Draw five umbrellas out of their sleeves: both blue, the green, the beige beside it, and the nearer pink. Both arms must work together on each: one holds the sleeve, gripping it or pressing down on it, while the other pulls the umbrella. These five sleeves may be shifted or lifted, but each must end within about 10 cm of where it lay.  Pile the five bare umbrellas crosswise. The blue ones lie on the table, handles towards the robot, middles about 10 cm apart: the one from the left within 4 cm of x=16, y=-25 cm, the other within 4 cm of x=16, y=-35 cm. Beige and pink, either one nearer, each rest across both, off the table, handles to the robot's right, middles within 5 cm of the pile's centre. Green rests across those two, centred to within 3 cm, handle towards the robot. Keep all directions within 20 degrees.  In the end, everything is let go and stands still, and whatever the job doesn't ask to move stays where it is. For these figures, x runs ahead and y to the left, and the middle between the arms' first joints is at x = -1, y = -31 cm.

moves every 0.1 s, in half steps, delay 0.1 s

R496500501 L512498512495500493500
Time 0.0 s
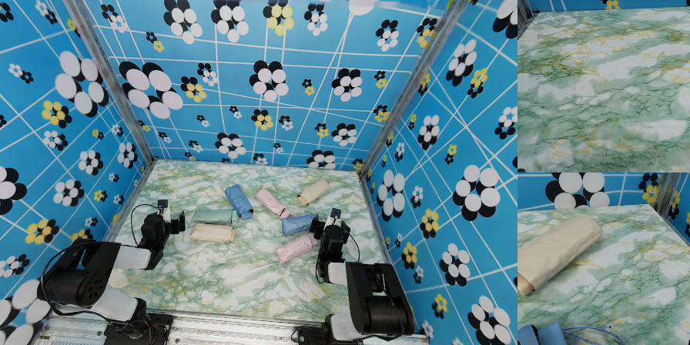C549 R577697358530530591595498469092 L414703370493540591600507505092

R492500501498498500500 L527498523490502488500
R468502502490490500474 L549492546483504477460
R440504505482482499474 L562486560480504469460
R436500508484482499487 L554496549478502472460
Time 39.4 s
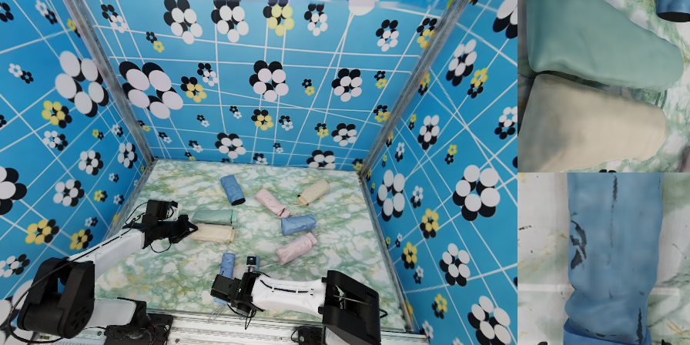C549 R498715293500597525600503491062 L445704351557571541570432522000

R507516495493498497500
R509512492493498495500
R508508490493498495500
R507486482493496495500
R505462475493494495500
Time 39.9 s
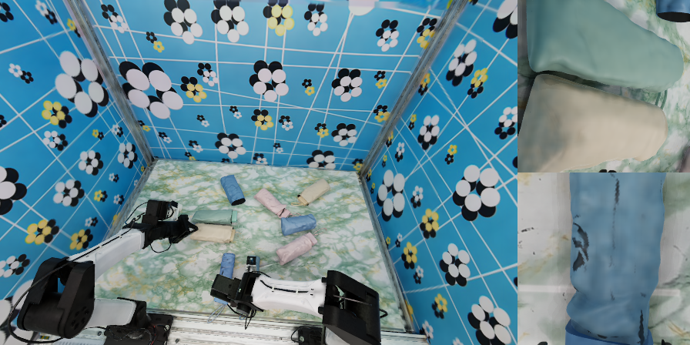C549 R498715293500597525600503491062 L445704351557571541570432522000

R500450490496482499509
R496446511498470500509
R498458533500458500505
R499470547500448498500
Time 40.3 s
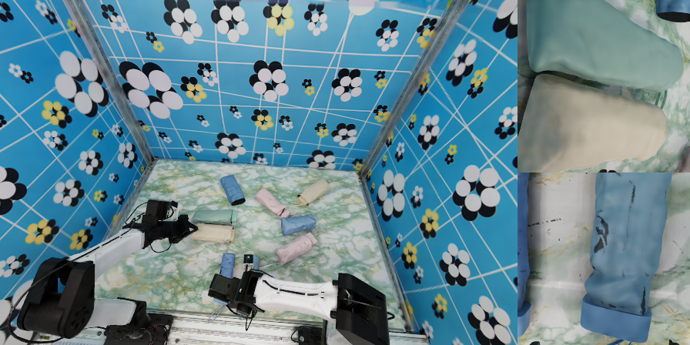C549 R496707293496597526600504500070 L445704351557571541570432522000

R496476556500442498500
R486476556500438502500
R474478556499434506500
R468482555500432510500
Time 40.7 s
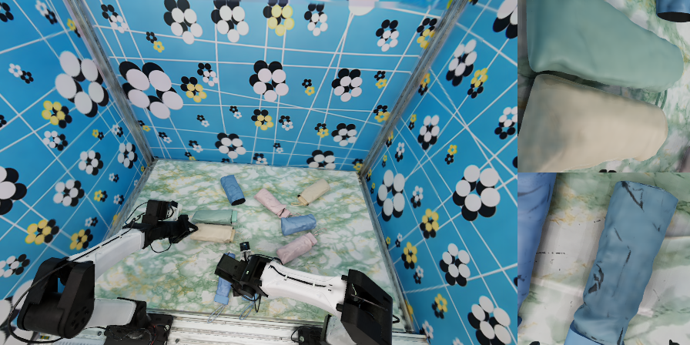C549 R498703302494596527598500522070 L445704351557571541570432522000

R464488558500432512500
R462492558500430512500
R458496559500430512500
R457502561500430512500
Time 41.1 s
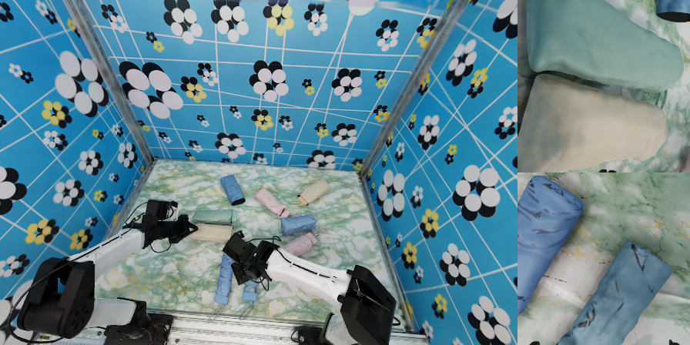C549 R496701312485595526588501547070 L445704351557571541570432522000

R456506559500430512500
R456506559498428513500
R455504561501428514500
R455502561501428514500
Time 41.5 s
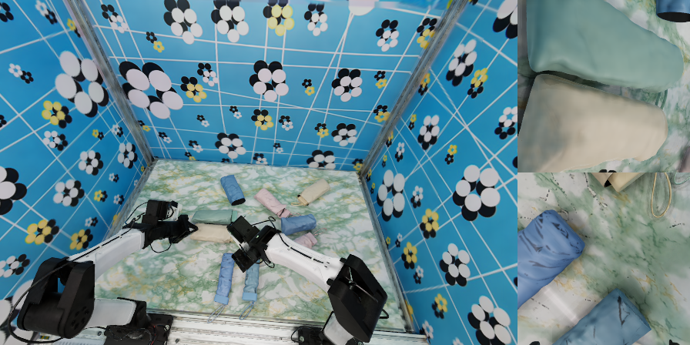C549 R494701323478595523572500570070 L445704351557571541570432522000

R458502559501428516500
R458502557499428516500
R461504554499430516500
R463508550499430514500
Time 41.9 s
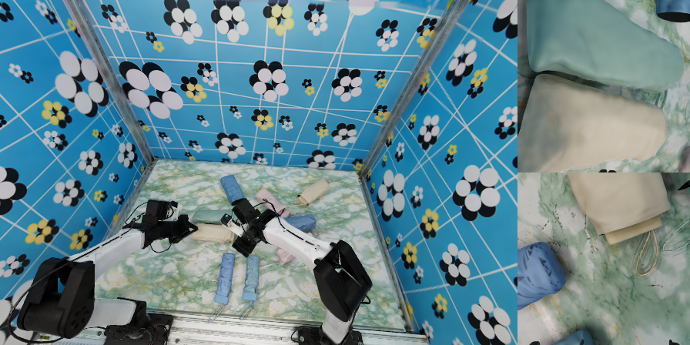C549 R491701335470594518549499587070 L445704351557571541570432522000

R472510526496446513500
R473514517494452511500
R476516511492456512500
R473518517492460512500
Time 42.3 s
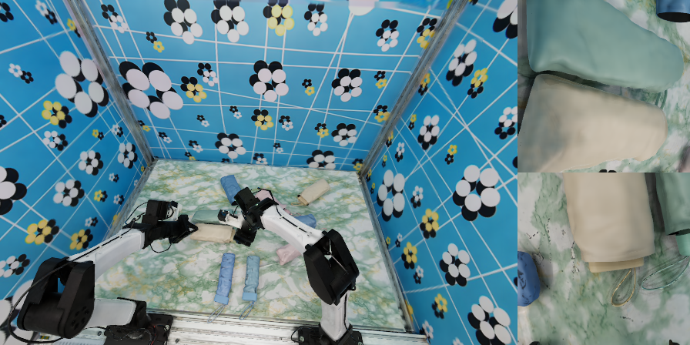C549 R488701343465593512525497597070 L445704351557571541570432522000

R480518512490468512500
R480520504490476510500
R479522498490482510500
R479522498490486510500
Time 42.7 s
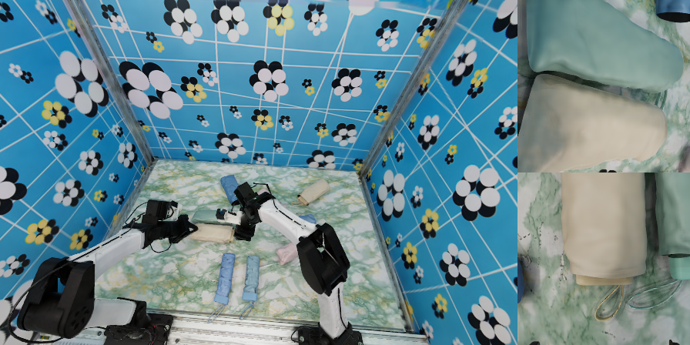C549 R486702346463593509516497599070 L445704351557571541570432522000

R480524500488488510500
R478524500488490512500
R478522500490492512500
R481518497490492512500
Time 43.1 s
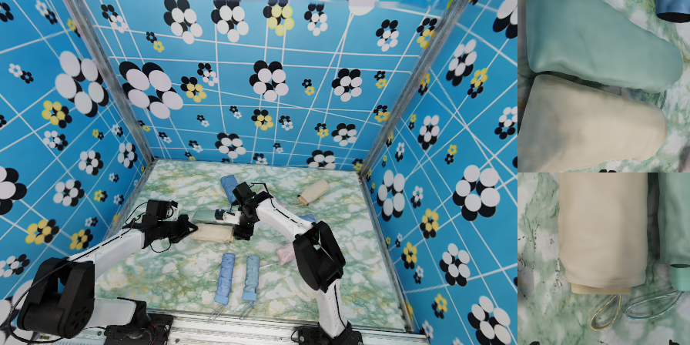C549 R485704347464593507513497599070 L445704351557571541570432522000

R482516499490494512500
R482514499490494512500
R481512497490494512500
R483510497490494514500
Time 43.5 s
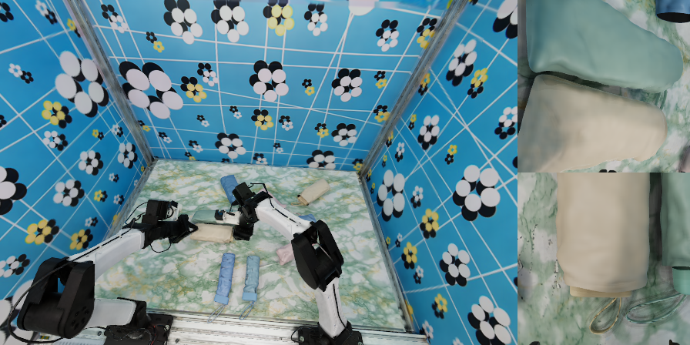C549 R485705347464593507513498599070 L445704351557571541570432522000

R483510495490494514500
R483510495490494512500
R485510497492494512500
R485510497492494512500
R485512497492494512500
R485512495492494512500
R485510497492494512500
R485510497492494512500
R485510497492494512500
R485510497492494512500
R485512495492494512500
R487510496492494512500
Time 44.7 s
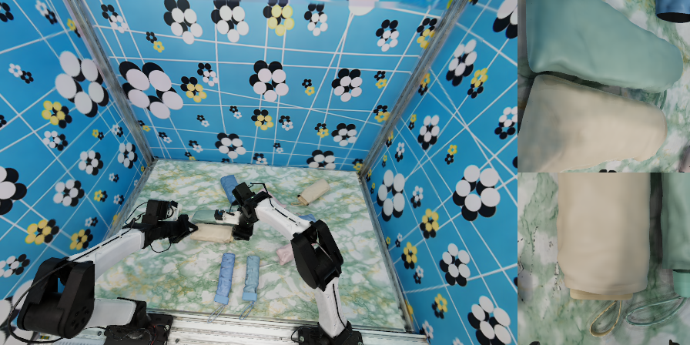C549 R485706347463593506512498599070 L445704351557571541570432522000

R489506496494496509500
R489504496494496509500
R491504496495498507500
R491504496495498507500
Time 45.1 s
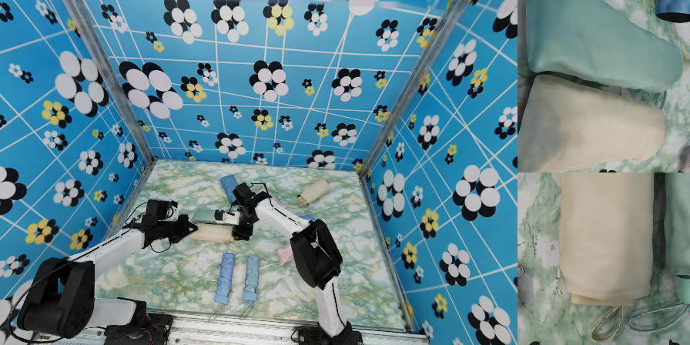C549 R484706347461592505511500599070 L445704351557571541570432522000

R491504498495498507500
R493504495495498505500
R493504495495498505500
R493504495495498505500
R493504495495498505500
R493504495495498505500
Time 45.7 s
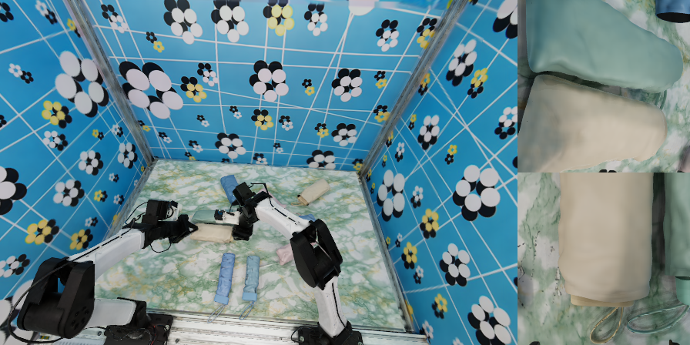C549 R484706347461592505511500599070 L445704351557571541570432522000

R493504497495498505500
R496500499497498505500
hold
R498496500
